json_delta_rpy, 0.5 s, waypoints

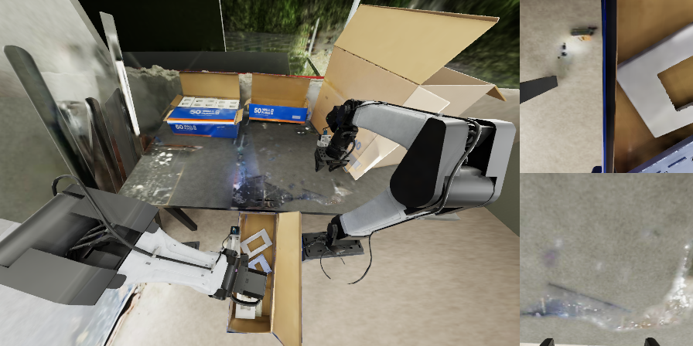R 253 -303 112, -2 0 -100, -6 -100 0, 54. L -18 59 -57, 29 -3 -96, -12 -99 -1, 4. Camera -86 -3 559, 59 -8 -80, -8 -100 4

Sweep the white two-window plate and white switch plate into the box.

{"left": {"position": {"x": -18.8, "y": 15.7, "z": 138.2}, "rotation": {"roll": 2.4, "pitch": 15.5, "yaw": -1.1}, "grip": 0.00}}
